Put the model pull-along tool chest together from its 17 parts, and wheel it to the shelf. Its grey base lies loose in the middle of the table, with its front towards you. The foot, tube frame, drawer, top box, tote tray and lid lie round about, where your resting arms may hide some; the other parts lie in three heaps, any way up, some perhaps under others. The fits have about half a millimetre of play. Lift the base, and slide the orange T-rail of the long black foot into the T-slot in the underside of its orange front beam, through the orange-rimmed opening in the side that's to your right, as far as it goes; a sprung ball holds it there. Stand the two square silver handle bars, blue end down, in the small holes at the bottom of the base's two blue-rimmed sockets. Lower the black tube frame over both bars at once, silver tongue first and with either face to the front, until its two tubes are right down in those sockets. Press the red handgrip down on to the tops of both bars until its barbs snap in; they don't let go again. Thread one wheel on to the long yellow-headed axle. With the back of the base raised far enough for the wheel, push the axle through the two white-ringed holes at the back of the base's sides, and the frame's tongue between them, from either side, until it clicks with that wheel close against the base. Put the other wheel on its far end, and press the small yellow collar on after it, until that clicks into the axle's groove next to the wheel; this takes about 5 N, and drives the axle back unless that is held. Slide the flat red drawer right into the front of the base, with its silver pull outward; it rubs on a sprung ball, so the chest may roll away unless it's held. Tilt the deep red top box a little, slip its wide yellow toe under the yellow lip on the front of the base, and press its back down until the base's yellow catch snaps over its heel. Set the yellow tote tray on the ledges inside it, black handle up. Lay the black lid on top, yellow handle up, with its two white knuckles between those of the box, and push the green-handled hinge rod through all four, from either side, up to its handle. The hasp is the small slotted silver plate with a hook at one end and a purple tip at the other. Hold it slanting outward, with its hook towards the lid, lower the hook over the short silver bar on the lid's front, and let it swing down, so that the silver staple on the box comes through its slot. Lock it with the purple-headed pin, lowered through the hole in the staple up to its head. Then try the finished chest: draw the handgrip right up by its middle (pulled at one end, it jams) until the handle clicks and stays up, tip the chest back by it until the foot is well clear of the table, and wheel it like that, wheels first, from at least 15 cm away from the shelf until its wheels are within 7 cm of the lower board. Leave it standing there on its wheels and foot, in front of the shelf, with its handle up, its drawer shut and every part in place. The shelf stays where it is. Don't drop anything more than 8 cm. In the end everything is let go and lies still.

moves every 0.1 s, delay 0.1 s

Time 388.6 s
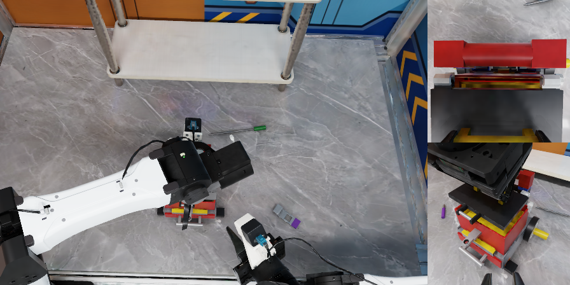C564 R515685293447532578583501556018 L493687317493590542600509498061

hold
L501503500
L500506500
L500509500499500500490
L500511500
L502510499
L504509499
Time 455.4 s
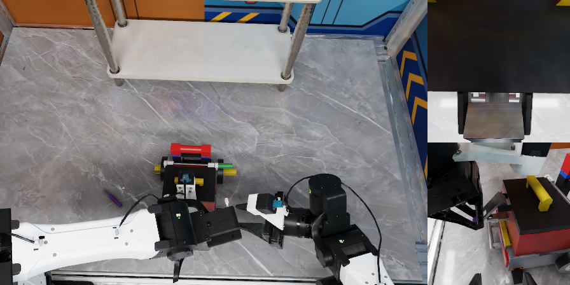C564 R516694300407532518519500598035 L492704295501594533600500498022

hold
hold
hold
L500500500500500500514
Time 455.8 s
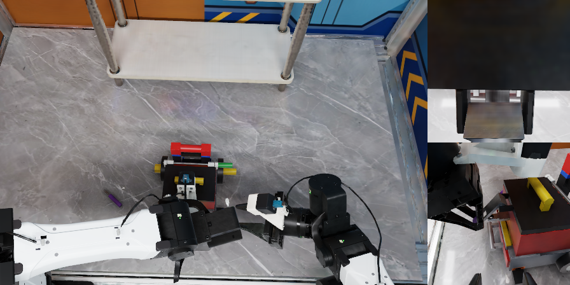C564 R516694300407532518519500598035 L492705295501594533600500497022

L500500500500500500514
L500500500500500500511
L501498500
L501497500
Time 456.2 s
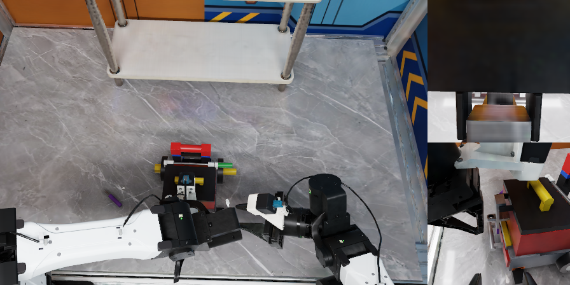C564 R516694300407532518519500598035 L492706295499595532600501497035

L501497500
L501497500
L501497500
L501487498
L501477495
L493465492500502499500
L486457490500505500500
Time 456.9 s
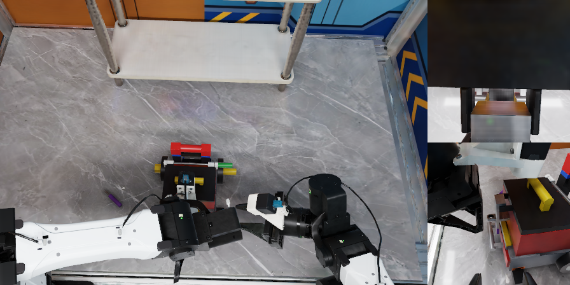C564 R516694300407532518519500598035 L492704294499595532600502497035

L470467494499509501500
L459479500498513503500
L452493504498516506500
L463500504497513506500
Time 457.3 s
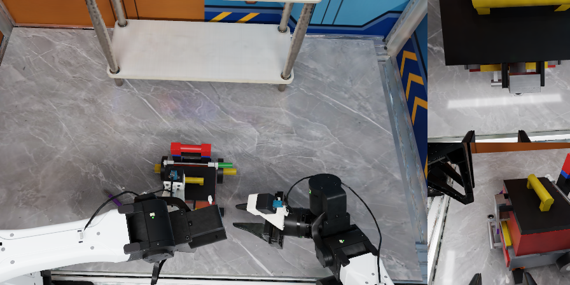C564 R516694300407532518519500598035 L484695294503594533599500490035

L478501501496517506500
L490500499495522506500
L490501500495526507500
L490500500495528506500
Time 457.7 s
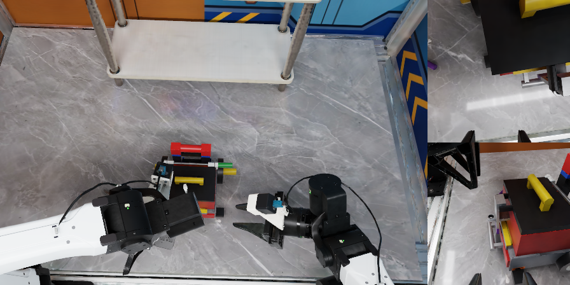C564 R516694300407532518519500598035 L476695296501595532597507475035

L490500500494530506500
L491499500494530506500
L492499501494531506500
L491500500494531506500
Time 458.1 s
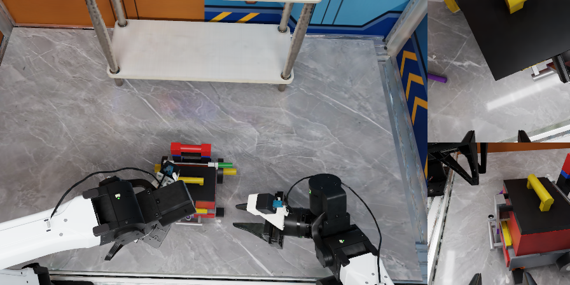C564 R516694300407532518519500598035 L473695298501596528586513451035

L490500500494531506500
L489500500494531506500
L489500500494531506500
L489500500494531506500
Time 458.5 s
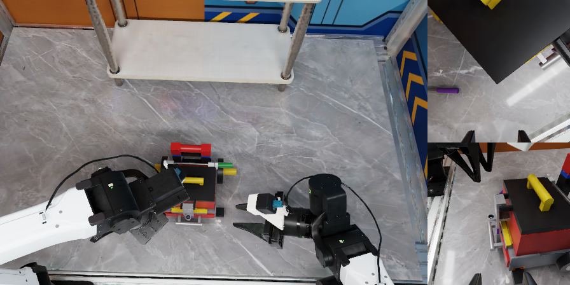C564 R516694300407532518519500598035 L469696300501597524569517430035

L490500500494531506500
L490500500494531506500
L490500500494531505500
L490500501494531505500
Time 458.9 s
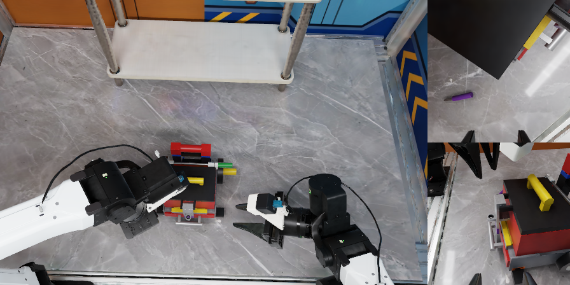C564 R516694300407532518519500598035 L466696302499598520546518413035

L490501501494531505500
L490501500494531506500
L490501500494531506500
L490502500493530506500
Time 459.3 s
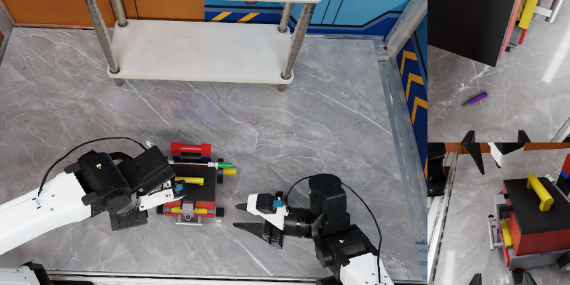C564 R516694300407532518519500598035 L462696305497598518519519404035

L490502501493530506500
L490503501493530506500
L491503501493530506500
L491503502493530507500
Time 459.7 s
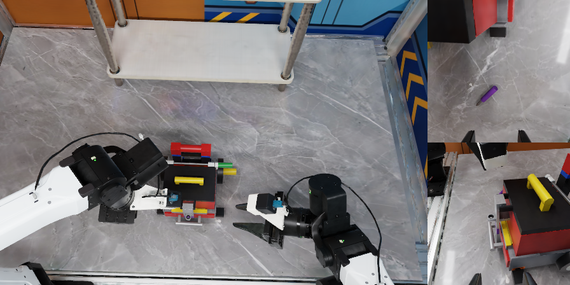C564 R516694300407532518519500598035 L458697307495598516492516402035

L491503502492530507500
L491503503493530507500
L491502503493530506500
L492501504494530506500
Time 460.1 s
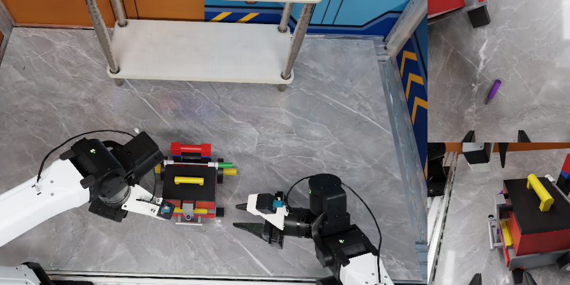C564 R516694300407532518519500598035 L455698309491599513465509407035

L492503504494529506500
L492505503494527506500
L493511502495520504500
L495515501496512502500
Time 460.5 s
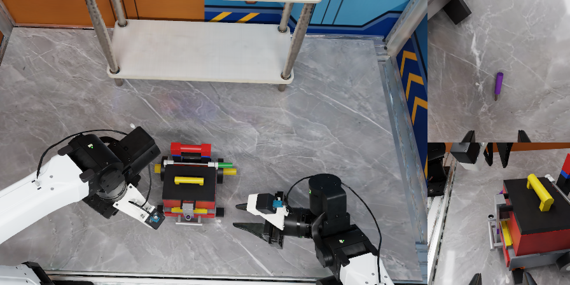C564 R516694300407532518519500598035 L452698311488598513442504419035

L497518501496507501500
L500513502498504500500
L501512502498502499500
L502511501
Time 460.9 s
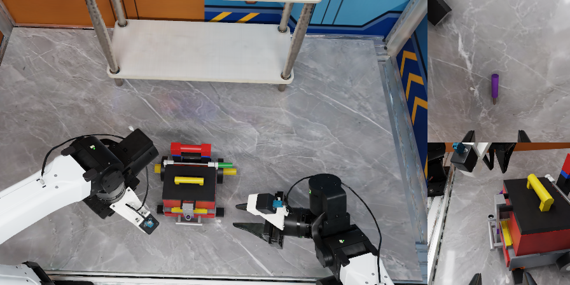C564 R516694300407532518519500598035 L451703311486598512436500423035

L501511501
L501512501
L501512500
L502509500
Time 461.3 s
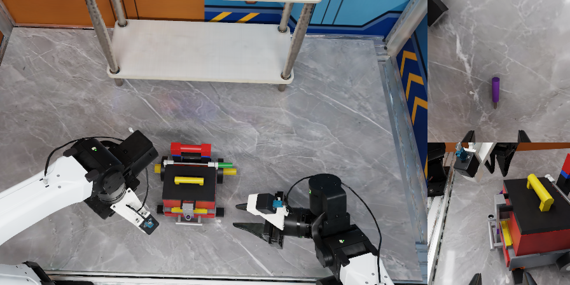C564 R516694300407532518519500598035 L450705312486598512436500423035

L502506500
L502504500
L501503499
L501503498
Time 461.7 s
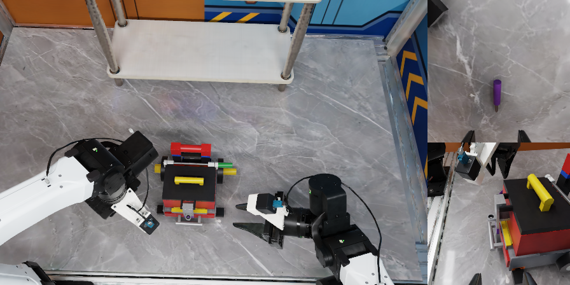C564 R516694300407532518519500598035 L450706313486598512436501423035

L501503498
L501503497
L501503498
L502502498
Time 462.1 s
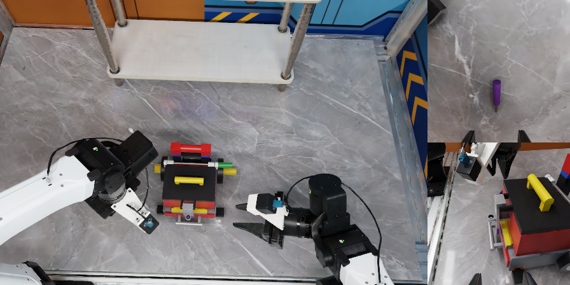C564 R516694300407532518519500598035 L450707313486598512435500424035

L502501498
L502500498
hold
hold
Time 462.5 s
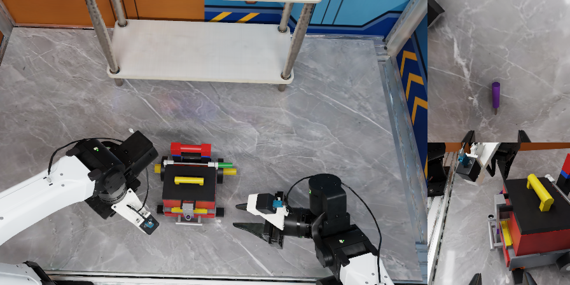C564 R516694300407532518519500598035 L450707312486598511435500424035

hold
hold
L499512502500501499500
L498522503
L498526504
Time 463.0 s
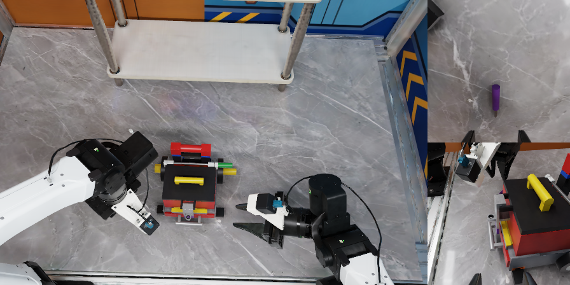C564 R516694300407532518519500598035 L450709312487599510435499424035

L500523506
L503519508503501498500
L503516508503501498500
L502512508503501498500
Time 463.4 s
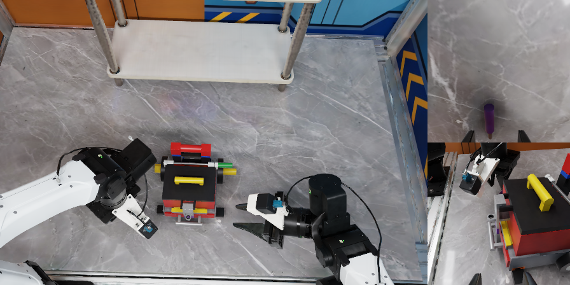C564 R516694300407532518519500598035 L449717312487599509435498424035

L502510507
L501509506
L500509505
L500510505
